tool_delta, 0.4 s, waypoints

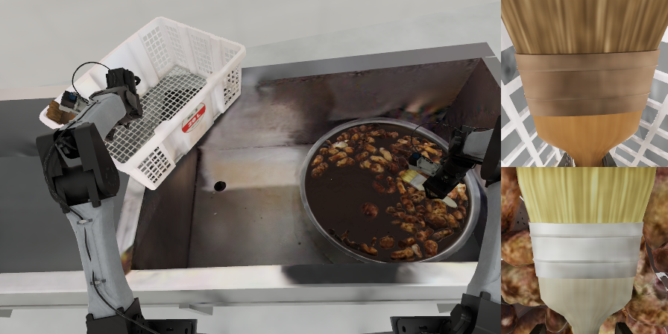R 470 938 409, 0 100 -3, 77 2 64, 47. L -541 626 511, -93 37 1, 0 -1 100, 19. Camera 693, -10 86 49, 99 12 0

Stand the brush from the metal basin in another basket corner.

R500500500500500500453 L502500500501501499521
